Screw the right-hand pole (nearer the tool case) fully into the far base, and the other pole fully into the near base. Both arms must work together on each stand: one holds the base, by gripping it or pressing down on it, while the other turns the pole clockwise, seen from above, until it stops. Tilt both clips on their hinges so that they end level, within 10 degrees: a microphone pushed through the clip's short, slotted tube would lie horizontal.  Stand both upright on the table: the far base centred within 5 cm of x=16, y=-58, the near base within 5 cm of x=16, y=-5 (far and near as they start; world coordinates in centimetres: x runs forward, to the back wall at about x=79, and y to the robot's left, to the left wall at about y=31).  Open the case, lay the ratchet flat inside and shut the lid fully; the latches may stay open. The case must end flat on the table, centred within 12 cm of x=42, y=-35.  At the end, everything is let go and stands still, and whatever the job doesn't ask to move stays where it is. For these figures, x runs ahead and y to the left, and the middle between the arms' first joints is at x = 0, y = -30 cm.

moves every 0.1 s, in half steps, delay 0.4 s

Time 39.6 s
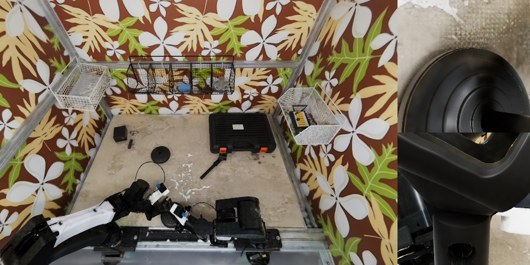C552 R462696302416510554554499584016 L459716304571571500550450429000

R518546497501550477490 L421582439472494543500
R515542497500550480490 L421582439472494543500
R514540495499548481490 L421582439472494543500
R511540492495544484490 L421582439472494543500
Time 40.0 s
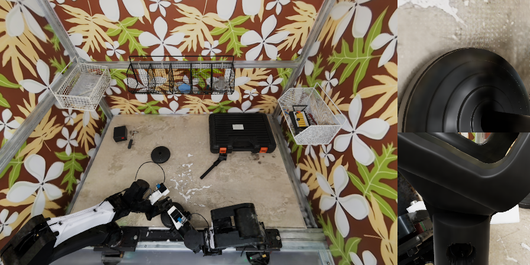C552 R463697303434510574575499566016 L459716304571571500550450429000

R509530491496536488490 L421582439472494543500
R506520491495528494490 L421582439472494543500
R504508492498516501490 L419582440472494543500
R504496492501510504490 L419582440472494543500
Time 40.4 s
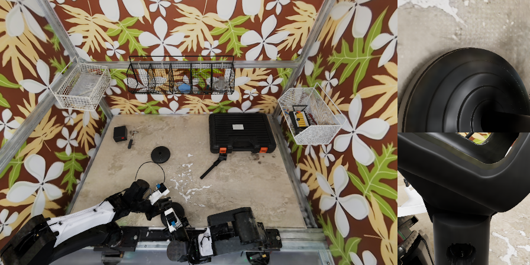C552 R463697304458511590591499542016 L459716304571571500550450429000

R504496492500504507520 L421582439472494543500
R499498491500500503520 L423582437472494543500
R497498492501500502517 L421582439472494543500
R498496497 L419582440472494543500
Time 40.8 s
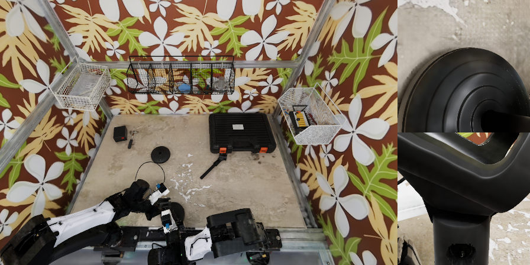C552 R464697304474511596596498527016 L459716304571571500550450429000

R498496501 L421582439472494543500
R498496501 L421582439472494543500
R498494501 L421582439472494543500
R497494502 L421582439472494543500
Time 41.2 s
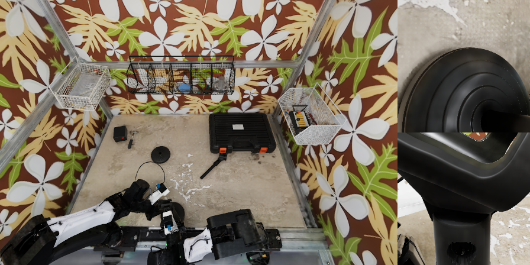C552 R464697302473511596596502527034 L459716304571571500550450429000

R497494502 L421582439472494543500
R497494502 L421582439472494543500
R497494502 L421582439472494543500
R496494501 L421582439472494543500
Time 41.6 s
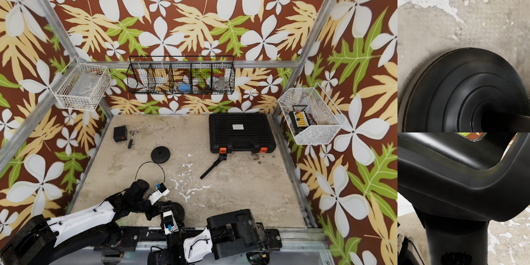C552 R464697302474511596596502526034 L459716304571571500550450429000

R498494501 L421582439472494543500
R498494501 L421582439472494543500
R498494501 L421582439472494543500
R498494501 L421582439472494543500
R498494501 L421582439472494543500
R498494501 L421582439472494543500
R500494503 L421582439472494543500
R501496502 L421582439472494543500
R504496502 L421582439472494543500
R504498502 L419582440472494543500
R502496503 L421582439472494543500
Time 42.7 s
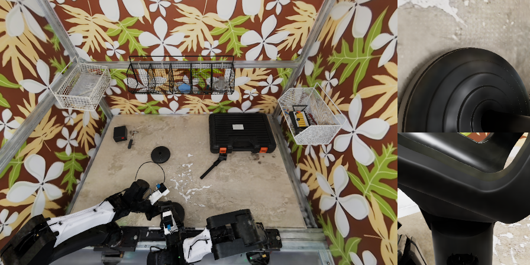C552 R463697302474511596596502526034 L459716304571571500550450429000

R501496502 L421582439472494543500
R501496502 L421582439472494543500
R501496502 L421582439472494543500
R501496502 L421582439472494543500
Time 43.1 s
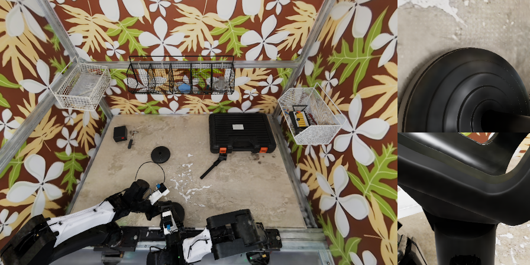C552 R463697302474511596596502526034 L459716304571571500550450429000

R502496503 L421582439472494543500
R502496503 L421582439472494543500
R502498503 L421582439472494543500
R504498502 L421582439472494543500
R501500502500490497500 L421582439472494543500
R501502502499476498500 L421582439472494543500
R500504500498462497500 L421582439472494543500
R486488498494452505500 L419582440472494543500
R471472494491444511500 L421582439472494543500
R470466497492442513500 L421582439472494543500
R472460495495440516500 L421582439472494543500
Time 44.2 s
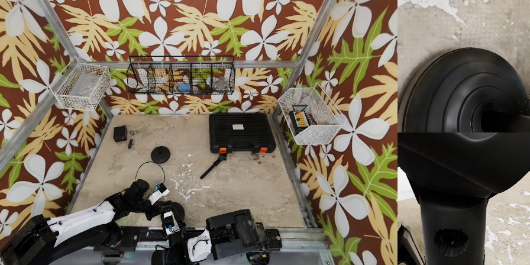C552 R466701302469513594595496532034 L459716304571571500550450429000

R471460491497438517500 L421582439472494543500
R473460487499436516500 L421582439472494543500
R475458486500434517500 L421582439472494543500
R475454483500434517500 L421582439472494543500
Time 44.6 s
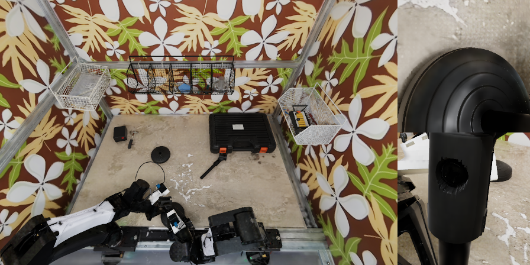C552 R466703302448518584584494554034 L459716304571571500550450429000

R478454479501432519500 L421582439472494543500
R477454475501432519500 L421582439472494543500
R480454472503430518500 L421582439472494543500
R482454468503430518500 L421582439472494543500
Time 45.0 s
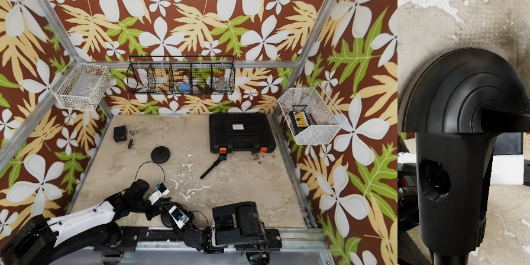C552 R465704303428521566567496574034 L459716304571571500550450429000

R485454466505428516500 L421582439472494543500
R487454462505428516500 L421582439472494543500
R490456463506428515500 L421582439472494543500
R494456460506432515500 L421582439472494543500
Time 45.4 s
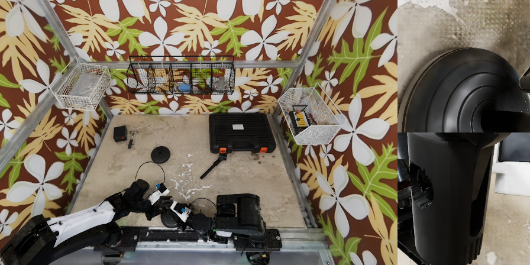C552 R463704304413522545546499589034 L459716304571571500550450429000

R493458463506434515500 L421582439472494543500
R493460463508450514466 L421582439472494543500
R495466466507464513466 L421582439472494543500
R498472477507480510485 L421582439472494543500
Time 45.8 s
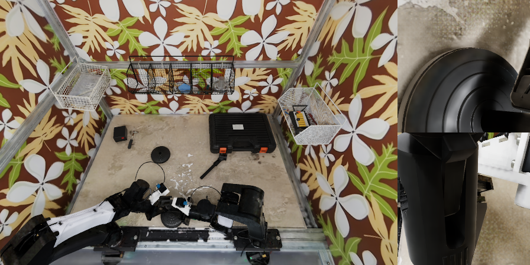C552 R463704304404522519520503598034 L459716304571571500550450429000

R498472484507486510486 L421582439470494541500
R499472486505488511486 L421582439470494541500
R502484486502496506490 L420582437470494541500
R505496486500502500490 L422582436470496541500
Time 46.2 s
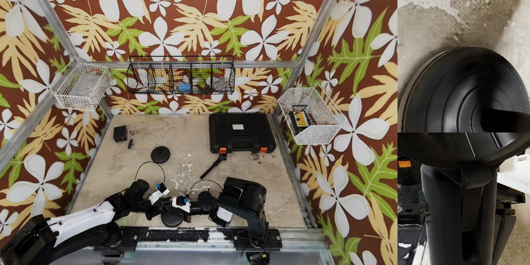C552 R462702301402519500500503600016 L459716304570571501550451429000

R510508490496514495490 L422582436470496541500
R513518493496526491490 L422582436470496541500
R514520495496534491490 L422582436470496541500
R515522497496540491490 L422582436470496541500
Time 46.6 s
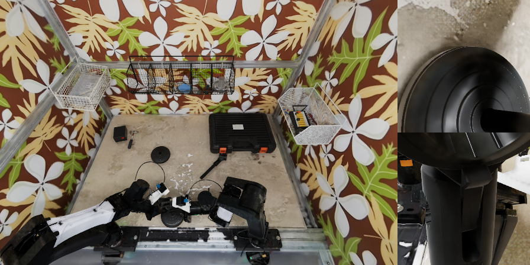C552 R462702301402519499500502600016 L459716304570571501550451429000

R516522498496542491490 L422582436470496541500
R516522498496544491490 L422582436470496541500
R517520500494546492490 L422582436470496541500
R517518500495546494490 L422582436470496541500
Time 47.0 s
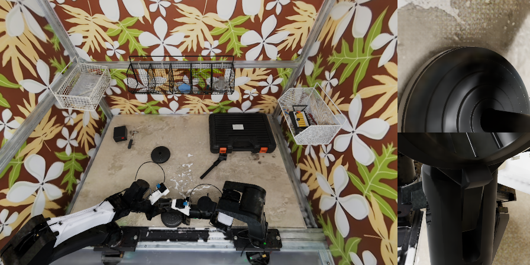C552 R462702301403520513513500599016 L459716304570571501550451429000

R517516503495546494490 L422582436470494541500
R517514503496546495490 L423582437470494541500
R515512504498546497490 L421582439472494543500
R516510505500548497490 L421582439472494543500
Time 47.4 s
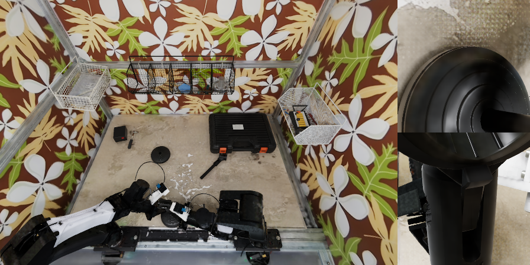C552 R462702302408520535535498594016 L459716304571571501550451429000

R516506508500548497490 L421582439472494543500
R516504508502548499490 L422582440473494542500
R500500500500500500490 L422582440473494542500
R500500500500500500490 L421582441473494542500
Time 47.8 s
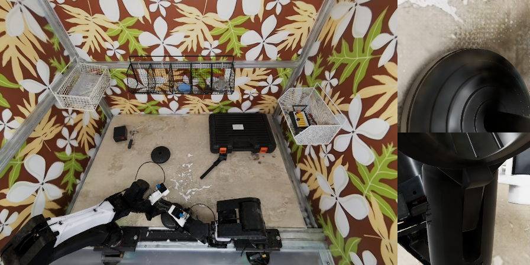C552 R462702301419520555555497583016 L459716303571571500550450429000

R499500496500494500490 L421582441473494542500
L422582440473494542500
L422582440473494542500
R498500501500498500520 L422582440473494542500
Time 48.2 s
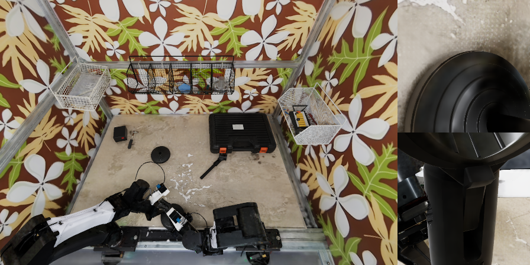C552 R462702301428519566567497574016 L459716303571571500550450429000

R498500501500498500520 L421582441473494542500
R499500498500498500517 L421582441473494542500
R499496498 L422582440473494542500
R497494500 L422582440473494542500
R497494500 L422582440473494542500
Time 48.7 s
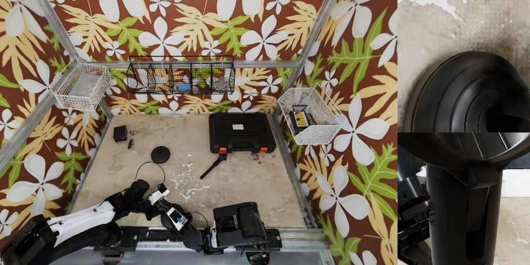C552 R463702301427519566567497574026 L459716303571571500550450429000

R497486500501488504500 L422582440473494542500
R497478502501480509500 L422582440473494542500
R498470501501468512500 L422582440473494542500
R498458504500460517500 L421582441473494542500
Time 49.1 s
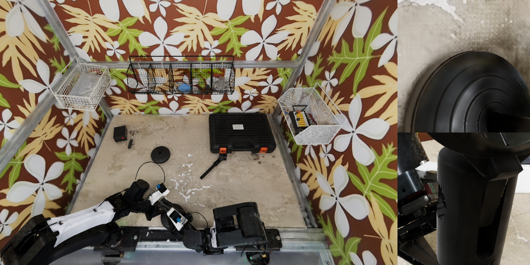C552 R463703301428520566567496574034 L459716303571571500550450429000

R494452495501450519500 L421582441473494542500
R487448485501444522500 L422582440473494542500
R485450479502438520500 L422582440473494542500
R486450478504438519500 L422582440473494542500
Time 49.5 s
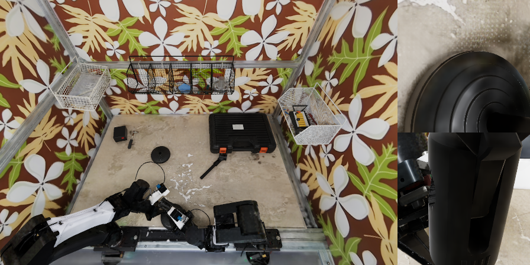C552 R463705302423523560560495580034 L459716303571571500550450429000

R490450475504436519500 L422582440473494542500
R493452473506436518500 L422582440473494542500
R496452474506440518500 L421582441473494542500
R496454474507444517500 L421582441473494542500
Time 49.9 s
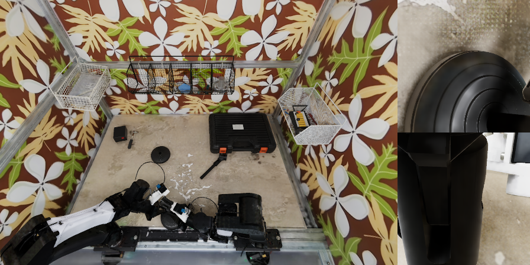C552 R463704303411523540541499591035 L459716303571571500550450429000

R495454476509458516465 L422582440473494542500
R492456479509472516465 L422582440473494542500
R494458492509486516485 L422582440473494542500
R495458496508492514485 L422582440473494542500
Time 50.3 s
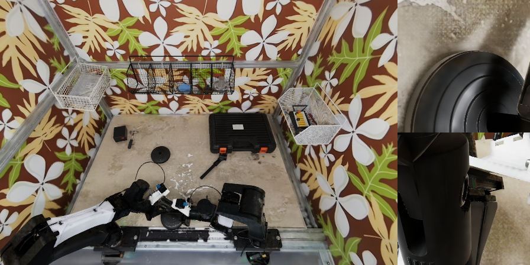C552 R463704302404522515516503599035 L459716303571571500550450429000

R495458496508492514485 L422582440473494542500
R498468497505498511490 L422582440473494542500
R500476497503502508490 L422582440473494542500
R503488498502508503490 L422582440473494542500
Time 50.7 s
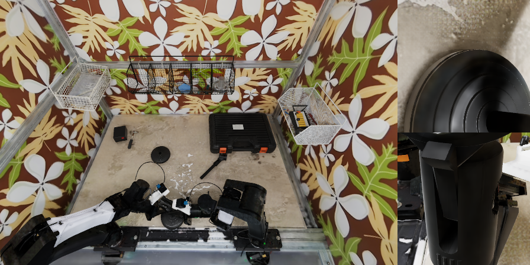C552 R462704300402522503504504600016 L459716303571571500550450429000

R508500501499514498490 L421582441473494542500
R510504503499522496490 L421582441473494542500
R511510505498526494490 L422582440473494542500
R511510505499530496490 L422582440473494542500
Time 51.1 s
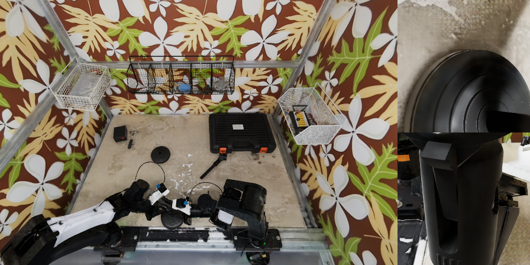C552 R462704300402522503504503600016 L459716303571571500550450429000

R512508506499532496490 L422582440473494542500
R512508506499534496490 L422582440473494542500
R513508511498534497490 L422582440473494542500
R513508511498534497490 L422582440473494542500
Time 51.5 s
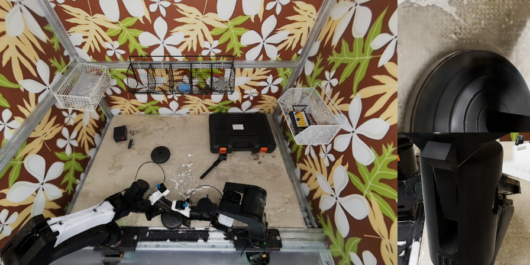C552 R462704300403522512512501599016 L459716303571571500550450429000

R513508511498534497490 L421582441473494542500
R511506509500534497490 L421582441473494542500
R511506509500534497490 L422582440473494542500
R513504511500534497490 L422582440473494542500
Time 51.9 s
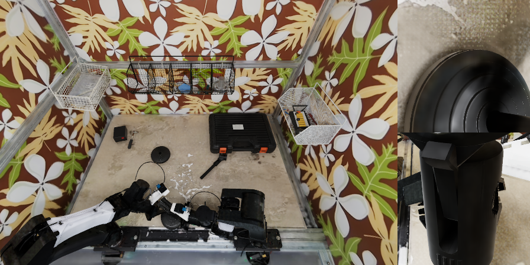C552 R462704300406522526527499596016 L459716303571571500550450429000

R512502513502536499490 L422582440473494542500
R512500516503536498490 L421582441473492542500
R511498519504538499490 L421582441473494542500
R510488520505536504490 L422582443473494542500
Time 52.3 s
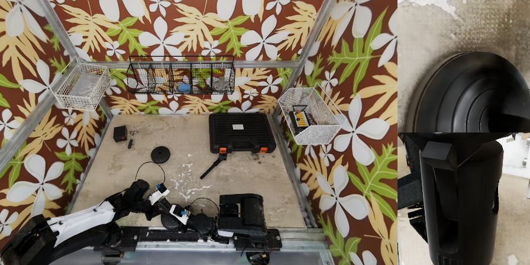C552 R463704300411522539540499592016 L459716303571571500550450429000

R508480521506532508490 L423582442473494542500
R505468524504526512490 L422582443473494542500
R499458523505522516490 L422582443474494543500
R500458520505518516520 L422580443474494543500
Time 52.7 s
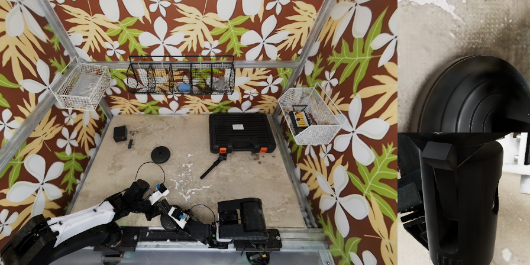C552 R462703299416522550551498586016 L459716303571571499550450429000

R500460520505516516520 L422582443473494542500
R500460520505514516517 L422582443473492542500
R499466513502508513500 L422580443474494543500
R499468508502506513500 L422580443474494543500
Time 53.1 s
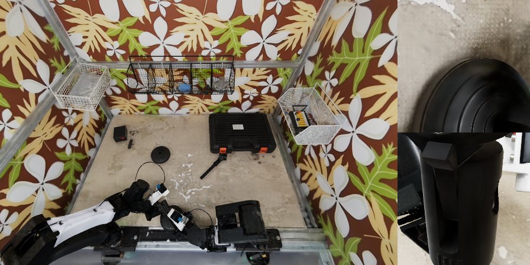C552 R462703298420522556557498582017 L459716303571571499549450429000

R497470507502504513500 L422580443473494542500
R497470507502504513500 L422580443474492543500
R497470507502502513500 L422580443474494543500
R496470505501502514500 L422580443473492542500
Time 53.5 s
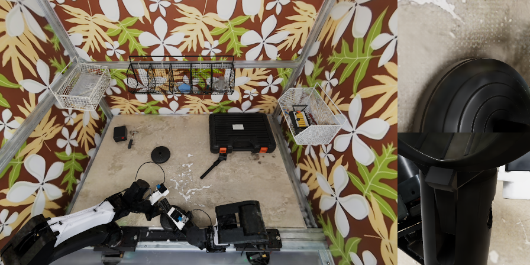C552 R463702300422520560561497580034 L459716303571571499549450429000

R496470505501502514500 L420580444474492543500
R496470505501502514500 L422580443474492543500
R496470505499502513500 L422582443474494543500
R496472505499502513500 L420582444474492543500
R496472505501502512500 L420580444474492543500
R496472505501502512500 L420580444474492543500
R496470505501502512500 L420580444474492543500
R496472505499502513500 L420580444474492543500
R496472505499502513500 L420582444474492543500
R496472505501502512500 L420582444474492543500
R496472505501502512500 L420582444474492543500
R496472505501502512500 L420580444474492543500
R496472505499502513500 L420580444474492543500
R496472505499502513500 L420580444474492543500
R496472505501502512500 L420580444474492543500
R496470505501502512500 L420582444474492543500
R496472505501502512500 L422580443474492543500
R496472505499502513500 L420580444474492543500
R496472505499502513500 L420580444474492543500
R496472505501502512500 L420580444473492542500
R496470505501502512500 L420582444473492542500
R496472505501502512500 L422580443473494542500
R496472505499490513500 L422580443473494542500
R495470504499480513500 L422580443473494542500
R497472502501466512500 L422580443473494542500
R496470498502454513500 L422582443473494542500
R494464492502446513500 L422580443473494542500
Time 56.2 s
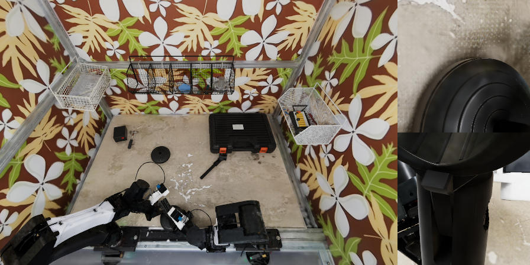C552 R463702300423520560561497579034 L459716303571571499550450429000

R493464490502444513500 L422580443473494542500
R496464488504444512500 L423580442473494542500
R497464485505444514500 L422582440473494542500
R498466484505444514500 L422582440473494542500
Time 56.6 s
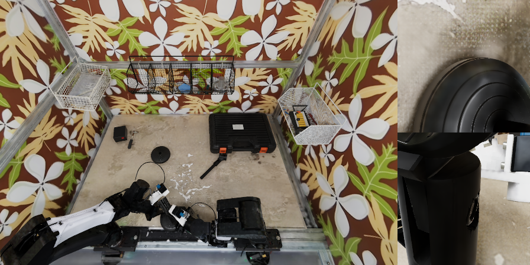C552 R462703301414521547548499588035 L459716303571571499550450429000

R500466483505442514500 L422582440473494542500
R500466483507446513500 L422582440473494542500
R497466482507448513500 L422580440473494542500
R495468484508462511465 L424580439473494542500
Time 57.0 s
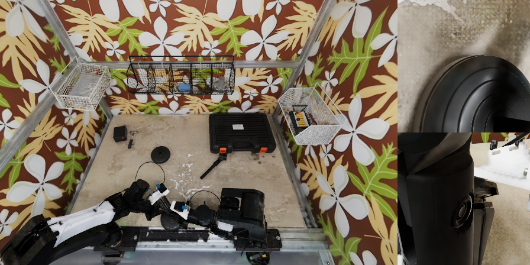C552 R462703301405521524524502597035 L459716303571571500550450429000

R497470485508476511465 L424580439473494542500
R497472500507490510485 L422580440472494540500
R497472502507496510485 L422580440472494540500
R497472502505496511485 L424580439472494540500
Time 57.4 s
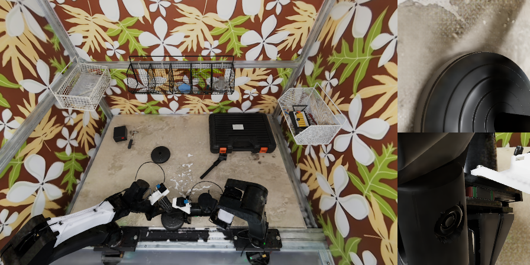C552 R462702300402520499500504600025 L459716304570571500550450429000

R500484503504504505490 L424580436472496540500
R502498503500510500490 L424580436470496541500
R505508504499522496490 L424580439472494540500
R510520507499532491490 L424580439472494540500
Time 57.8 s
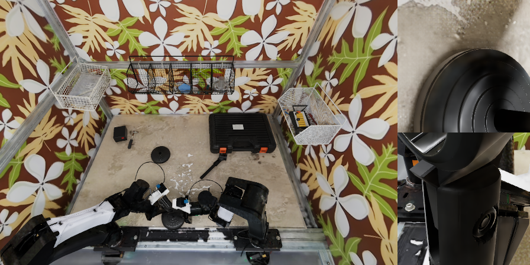C552 R462702299402519494495503600016 L459716304570571501551451429000

R511520512497544490490 L424580439472494540500
R515522517496550491490 L424580439472494540500
R500500500500500500490 L424580439472494540500
R500500500500500500490 L424580439472496540500
R499500496500494500490 L424580439472496540500
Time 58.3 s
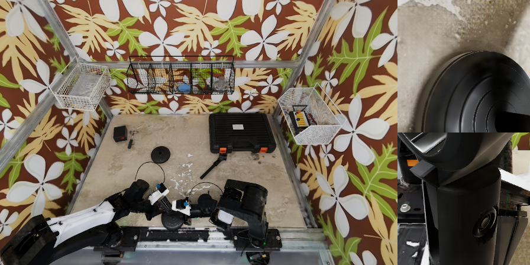C552 R462702298402520501502501600016 L459716304570571501551451429000

R499500496 L426578438472496540500
L424580436472496540500
R500500500500500500520 L424578436472496540500
R500500500500500500520 L426578438472496540500
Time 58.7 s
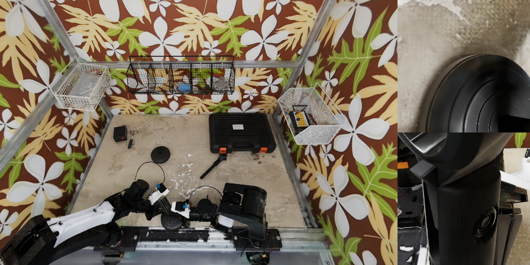C552 R462702298402520508509501600016 L459716304570571501551451430000

R499500498500500500517 L426580438472496540500
L424578439472494540500
R499496498 L424578439472494540500
R499496498 L424578439472496540500
R499488498504498505500 L424578439472496540500
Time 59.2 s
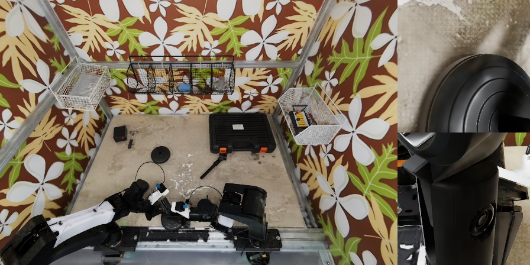C552 R462702298402521508509501600034 L459716304570571501551451430000

R496482498503494508500 L426578438472496540500
R496474498503488510500 L424578436472496540500
R495468496505482514500 L426578438472496540500
R495468494505472514500 L424578439472496540500
R495472494505466511500 L424578439472496540500
R497476490504470509466 L426578438472496540500
R498484484505478506466 L424578436472496540500
R501490487504488505485 L424580436472496540500
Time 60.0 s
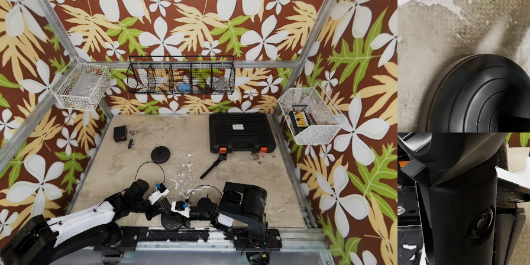C552 R461702298402520504505502600034 L459716304570571501551451430000

R500488493504492505486 L426580438472496540500
R500488493502492506486 L426578438472496540500
R503498493501496502490 L426578438472496540500
R505506494499502498490 L426578438472496540500
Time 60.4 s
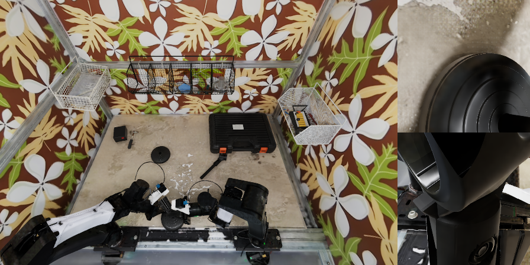C552 R461700298402517494494501600015 L459716304570571501551451430000

R508516494495508494490 L426578438472496540500
R512528499493516490490 L426578438472496540500
R513532501493522487490 L426578438472496540500
R513538501492526486490 L426578438472496540500
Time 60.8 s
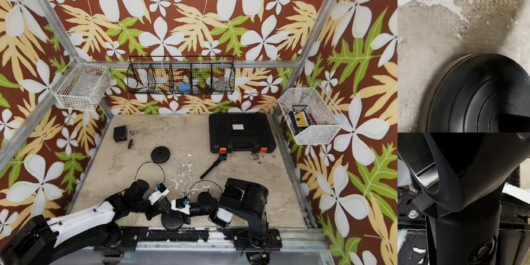C552 R461700298402517494494501600015 L458716304570571501551451430000

R514538499492530486490 L426578438472496540500
R500500500500500500490 L426578438472496540500
R500500500500500500490 L426578438472496540500
L426578438472496540500
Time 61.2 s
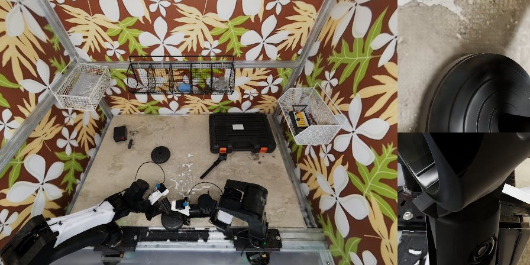C552 R461700298401517500500500600015 L458716304570571501551451430000

R499502496 L426578438472496540500
L426578438472496540500
L437568447475498533500
L446556455479498525500
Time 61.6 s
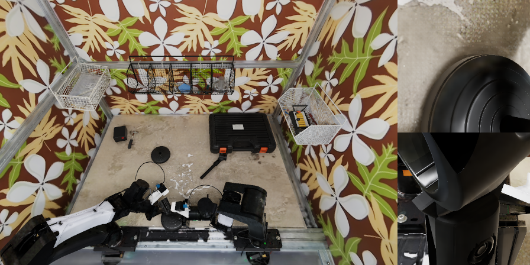C552 R461700298402517505505500600015 L458716304570572501551451430000

L462540468485502516500
L479524478487504507500
L491512487493506500500
L502502496496506495500
L497494492498506497500
L491486491
L483474497497500500500
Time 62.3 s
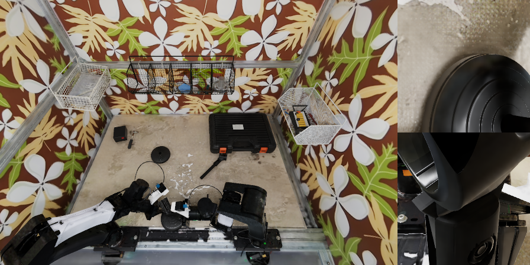C552 R461700298402517505505500600015 L458716304570571500551450430000

L481458508497496500500
L479452532496488498500
L476456545493482497500
L478472531492488499500
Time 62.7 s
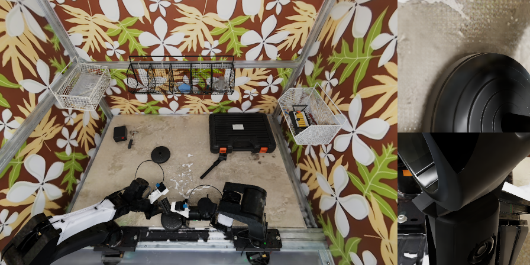C552 R461700298401517505505500600015 L457716304570571499551450430000

L483478527490488497500
L485478531492488496500
L492482533490484500514
L498486528487484502508
